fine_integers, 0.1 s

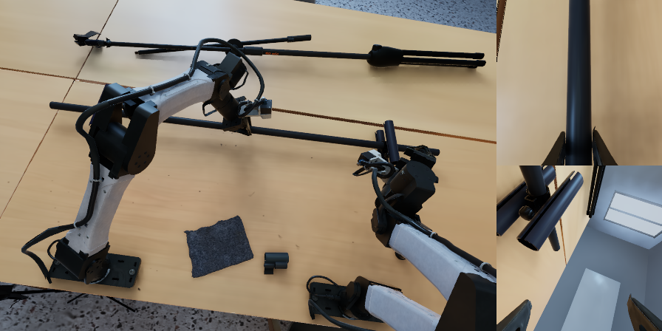R 340 -436 150, 77 -59 -27, 38 8 92, 91. L 437 -2 42, -1 -56 -83, -100 -3 3, 23. Camera 2 -2 716, 42 -2 -91, 12 -99 8
34009,-43642,15003,15259,10671,4301,9059,43709,-181,4236,19145,-18382,5573,2325

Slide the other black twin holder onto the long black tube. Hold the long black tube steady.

34109,-43598,15176,15174,10662,4304,9180,43674,-240,3943,19180,-18401,5506,0
